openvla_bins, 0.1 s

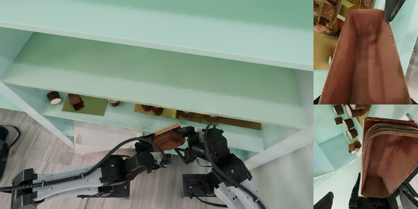R 78 143 763, -72 -18 67, 16 90 41, 91. L -12 165 802, 46 -36 81, 12 93 34, 74. Camera 917, 2 -48 -88

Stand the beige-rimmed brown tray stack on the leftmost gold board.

128 128 128 128 127 128 255 128 128 128 128 128 129 195
